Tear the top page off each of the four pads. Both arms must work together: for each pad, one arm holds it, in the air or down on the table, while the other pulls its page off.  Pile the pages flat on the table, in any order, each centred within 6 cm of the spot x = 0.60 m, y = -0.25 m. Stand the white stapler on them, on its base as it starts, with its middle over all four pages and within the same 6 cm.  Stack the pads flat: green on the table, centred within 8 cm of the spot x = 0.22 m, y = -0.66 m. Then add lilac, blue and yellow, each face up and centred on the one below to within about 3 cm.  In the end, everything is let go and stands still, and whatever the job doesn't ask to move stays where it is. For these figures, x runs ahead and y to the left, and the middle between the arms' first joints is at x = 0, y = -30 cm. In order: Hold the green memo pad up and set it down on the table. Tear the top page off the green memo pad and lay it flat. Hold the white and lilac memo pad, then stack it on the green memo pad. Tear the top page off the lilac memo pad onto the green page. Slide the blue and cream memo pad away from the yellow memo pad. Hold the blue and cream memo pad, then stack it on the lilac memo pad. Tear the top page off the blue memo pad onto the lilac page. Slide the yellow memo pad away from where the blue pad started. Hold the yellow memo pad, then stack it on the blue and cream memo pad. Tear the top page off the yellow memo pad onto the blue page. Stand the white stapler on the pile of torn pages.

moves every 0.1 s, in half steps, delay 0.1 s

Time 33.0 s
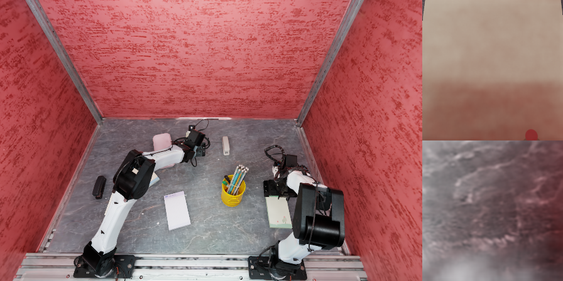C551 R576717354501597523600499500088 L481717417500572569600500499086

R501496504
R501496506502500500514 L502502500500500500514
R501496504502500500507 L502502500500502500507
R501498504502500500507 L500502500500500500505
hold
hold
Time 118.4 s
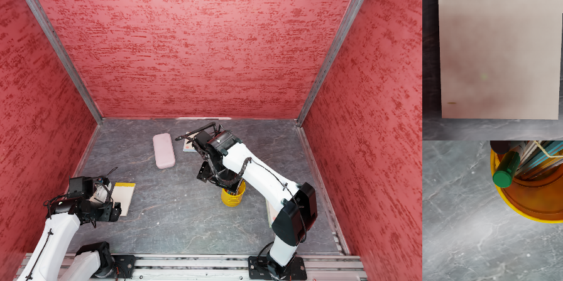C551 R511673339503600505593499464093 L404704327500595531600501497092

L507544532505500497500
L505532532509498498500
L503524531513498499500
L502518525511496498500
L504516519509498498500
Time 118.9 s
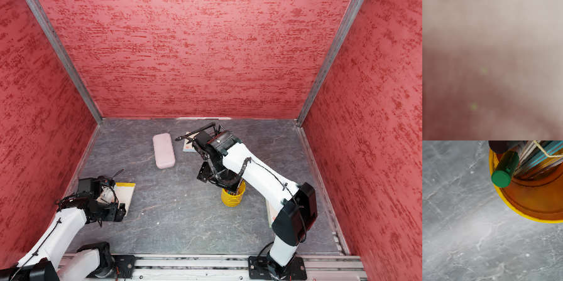C551 R511673339503600505593499464093 L405712330501595530600500496092

L505508515507498497500
L504502511507498497500
L505498507
L505500503
L506500501
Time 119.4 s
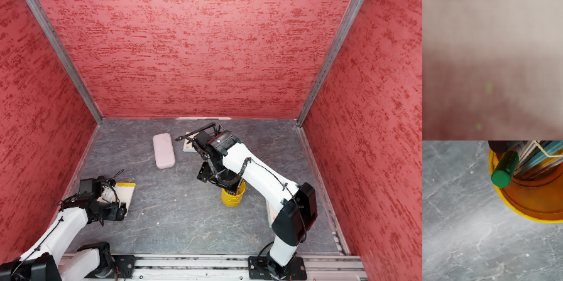C551 R511673339503600504593499464093 L404714332501595532600501496092

L506500501
L506498501
L506498501
L506498501
L506498501
L506498501
L506498501
L506498501
L506498501
L503498503
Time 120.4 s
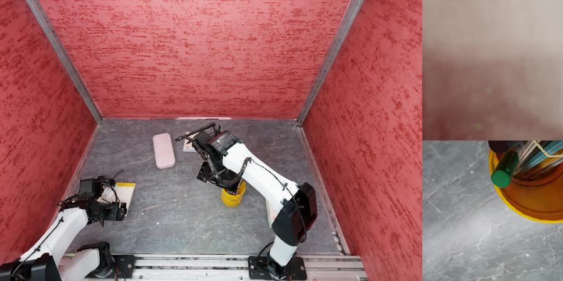C551 R511673339503600504593499464093 L405714332501594533600500497092

L504500501
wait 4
L502500502
L502502502
L502508502
L502512502
L500518502
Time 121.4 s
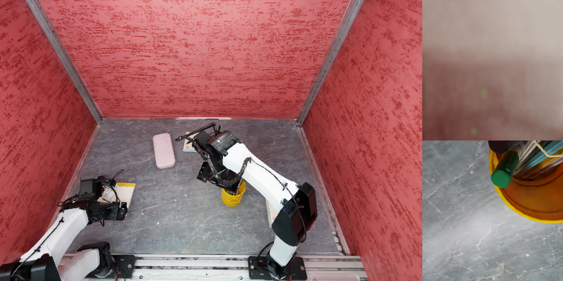C551 R511673339503600504593499464093 L405715332501594534600500497092

L499520504
L499518506
L499516506
L499508506
L499504504
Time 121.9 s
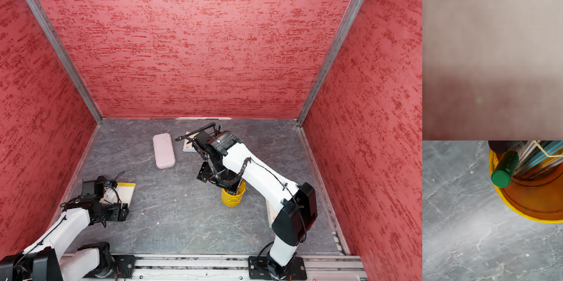C551 R511673339503600504593499464093 L405718332502594533600499497092

L499502504
hold
hold
hold
hold
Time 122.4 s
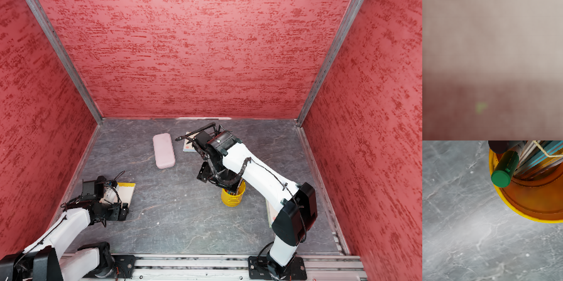C551 R511673339503600504593499464093 L405718333501594534600500497092

hold
hold
hold
hold
L500500500500500500460
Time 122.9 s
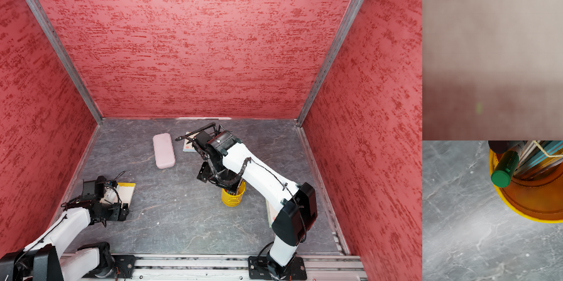C551 R511673339503600504593499464093 L405718333502594533600499497092

L500500500500500500460
L500500500500500500460
L500500500500500500460
L500500500500500500460
hold
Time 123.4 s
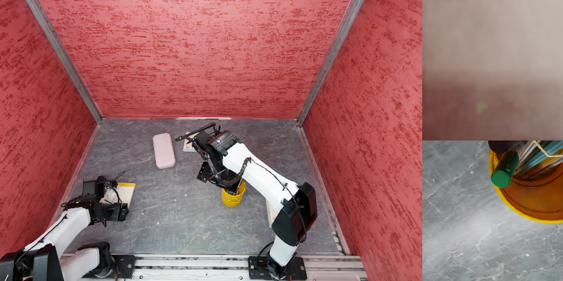C551 R511673339503600504593499464093 L405718333502594533600499497087

hold
L502490500
L506482501502500500490
L514456503508500500490
L521430505515500499490
L554426514518510500490
L587434522516520502490
L619464517508528502490
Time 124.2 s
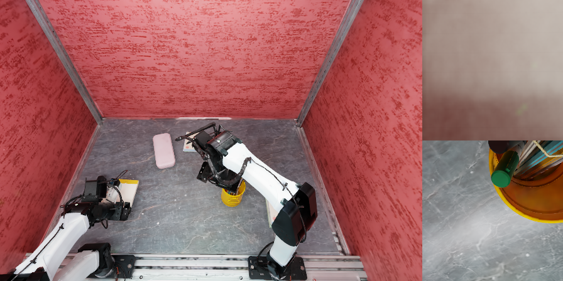C551 R511673339503600504593499464093 L415710333507592539599499486087

L625480518504526501490
L625486527506522501490
L630480540511522498490
L636474552517522496490
L641472555518524494490
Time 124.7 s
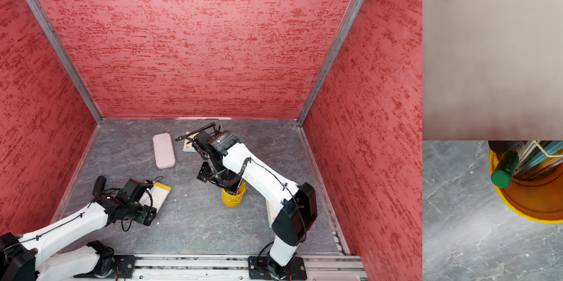C551 R511673339503600504593499464093 L443712331515594529591499458087

L624484551516516493490
L604494546513510495490
L575506540511502498490
L557512536508496500490
L541508534506494499490
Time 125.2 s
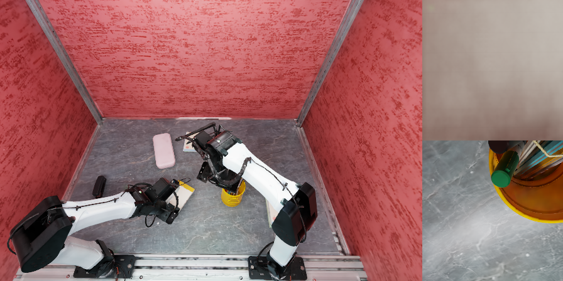C551 R511673339503600504593499464093 L461715334518595527585499448087

L532504532507494497490
L522496530507494497490
L515498522504496499490
L510496519
L507496514
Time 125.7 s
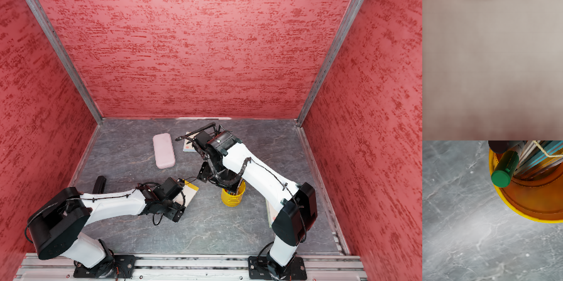C551 R511673339503600504593499464093 L465718337518595527586499450087

L506494512504498501514
L506494512504498501507
L506494512504498501506
L504494511
L503494513
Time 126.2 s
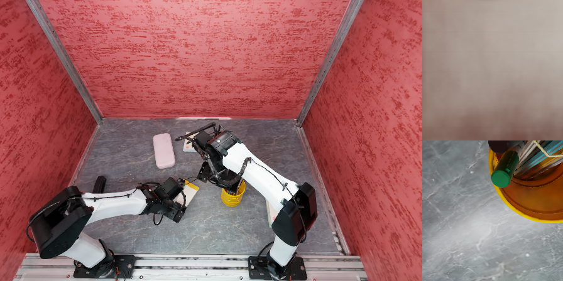C551 R511673339503600504593499464093 L465718337517595527587499450092

L504494511
L504494511
L502494511
L502488511
L502484511
L503476513515500495500
L501468513525500489500
L503470513544500477500
L502476517559498468500
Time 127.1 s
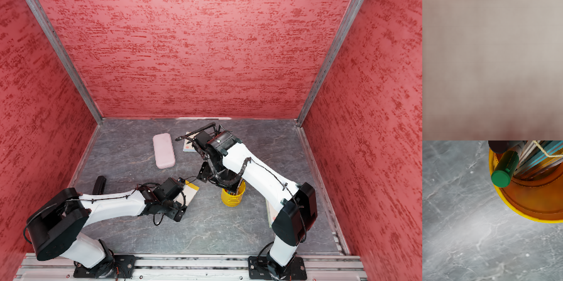C551 R511673339503600504593499464093 L466716337521592533586498449092

R489504502 L505482522559496468500
R480508506 L513476534557494468500
R450522513500506500500 L522462540543494473500
R425534524500510500500 L517462535531494480500
R398548540502516502500 L514464530522496486500
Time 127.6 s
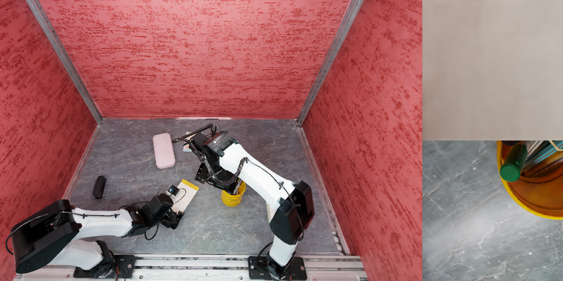C551 R506676339505600503593496464093 L466717338534577555586499449092

R388554552503520505500 L506474520514496491500
R397560573503524507500 L499482512511498496500
R411564586503526507500 L498486510509498498500
R431566585503522507500 L496488509509498498500
R445564578503516507500 L496488507508498500500
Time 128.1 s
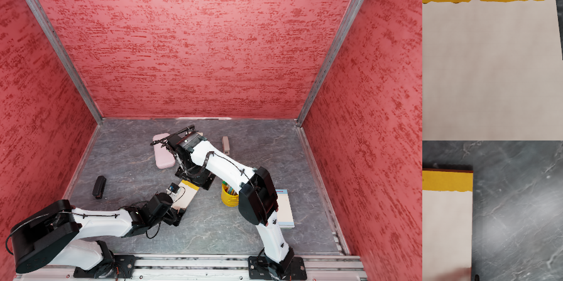C551 R488687349506600502590496456093 L468715339536574557586498449092

R463554563501512504500 L494490507506498499500
R467544556503508507500 L494490507506498499500
R477526536501506506500 L494490507506498499500
R485514521501504504500 L494490507506498499500
R491506514 L494490507506498499500
